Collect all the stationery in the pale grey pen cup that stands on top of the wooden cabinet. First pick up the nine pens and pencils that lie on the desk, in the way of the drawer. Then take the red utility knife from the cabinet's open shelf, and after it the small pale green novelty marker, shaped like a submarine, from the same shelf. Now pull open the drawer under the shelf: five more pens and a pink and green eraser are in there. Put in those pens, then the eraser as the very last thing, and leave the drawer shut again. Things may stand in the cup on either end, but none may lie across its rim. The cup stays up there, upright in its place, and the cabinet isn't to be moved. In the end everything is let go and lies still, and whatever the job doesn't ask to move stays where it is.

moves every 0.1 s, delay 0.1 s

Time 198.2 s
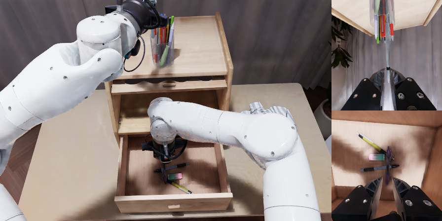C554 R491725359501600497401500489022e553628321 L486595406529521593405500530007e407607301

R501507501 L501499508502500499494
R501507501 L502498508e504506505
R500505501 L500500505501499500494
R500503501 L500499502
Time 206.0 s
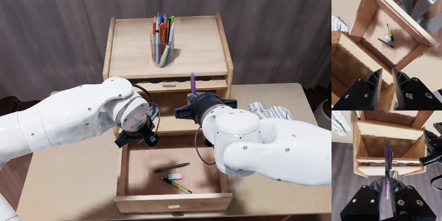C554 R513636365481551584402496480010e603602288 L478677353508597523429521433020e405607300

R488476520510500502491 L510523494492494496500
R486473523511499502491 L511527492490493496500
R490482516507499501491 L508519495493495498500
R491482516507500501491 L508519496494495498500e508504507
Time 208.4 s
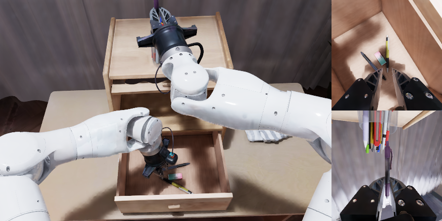C554 R490600406474489596403500474010e578602309 L491723344522597489454500411020e416632311

R497499507502500500490 L500509500
R497497506 L500509500
R498498504 L500506500
R499499502 L500503500
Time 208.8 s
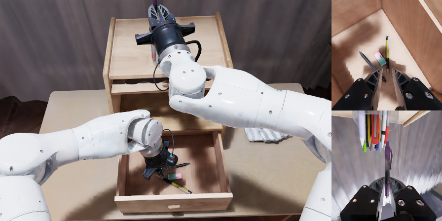C554 R489600408474487596403500474010e577604310 L491726344522597489454500411020e416634311

hold
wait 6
R500508499501501501490 L499506500
R500517498 L499512501
R499532498 L499517500
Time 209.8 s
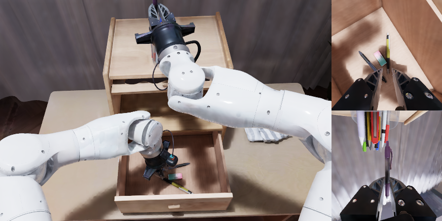C554 R489601408475485596403499475010e576605311 L491728344522597489454500411020e417635312

R499537498500500500490 L500518500
R499531499 L499514500
R499527499 L500510500
R500523499 L500507500
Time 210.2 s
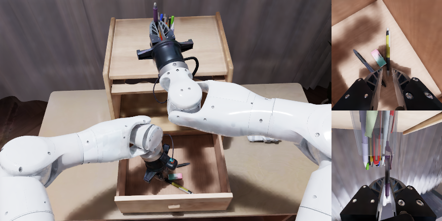C554 R489613408476484596403499475010e576610313 L491735345522597489454500411020e418638312

R500524500 L500506499
R499519500e501513503 L500505500
R499512500e501510502 L500503500
R502509503496500501490 L500503500
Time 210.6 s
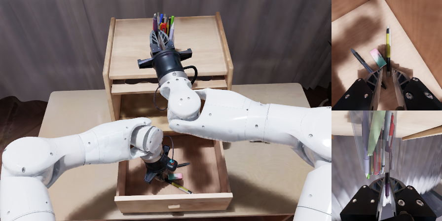C554 R488621408475485596403499475010e575613314 L491736345522597489454500411020e419639312

R503506505495500502490 L500503500
R503505505495500502490 L500503500
R503506505495500501490 L500502500
R503503504497500501490
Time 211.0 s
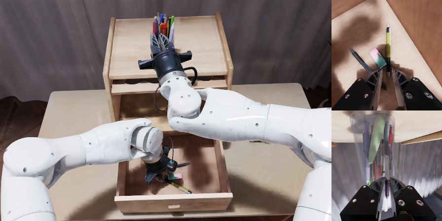C554 R488624409475492596403496474010e576614314 L491737345522597489454500411020e419640312

R503502505495500501490 L500501500500500500480
R503503507493500502490 L500501500500500500480
R504498505496500502490 L500500500500500500492
R503498502499501500514 L500500500
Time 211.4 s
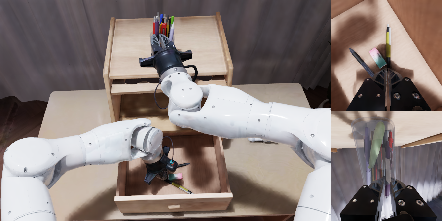C554 R489626411474499597404492474010e576614314 L491738345522597489454500411000e419640312

R502499501500501500509
R501498500501500500506
hold
hold
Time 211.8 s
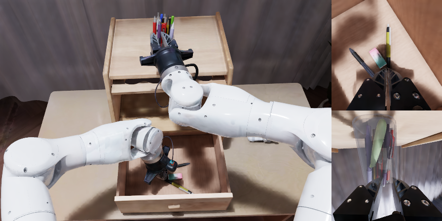C554 R489625411475499597404492475019e576614314 L491738345522597489454500411000e419640312

hold
hold
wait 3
L500500500500500500522
L500500500500500500522
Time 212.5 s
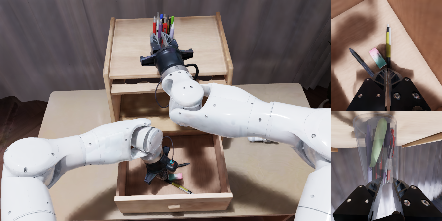C554 R489625411475498597404492475019e576614314 L491738345522597489454500411006e419640312

L500500500500500500516
hold
hold
hold
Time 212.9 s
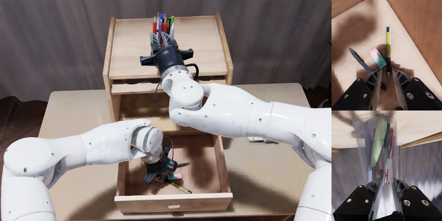C554 R489625411475498597404492475019e576614314 L491738345522597489454500411021e419639312

hold
L500497500
L500494500
L500485500
L500477500
L501475501
L501477501
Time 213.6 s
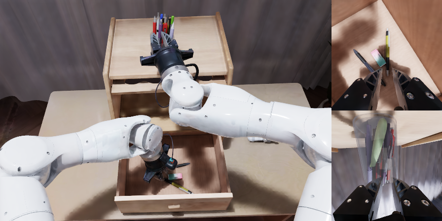C554 R489625411475498597404492475019e576614314 L491731344522597489454500411021e417637312

L501486501
L501494501
hold
hold
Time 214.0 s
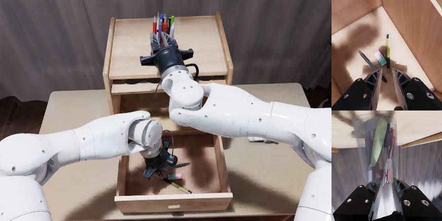C554 R489625411475498597404492475019e576614314 L491728345522597489454500411021e416635311

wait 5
L499505500498500497500
L499510500497500494500
L497517501497499494500
L498518501497499495500
L499512500498499497500
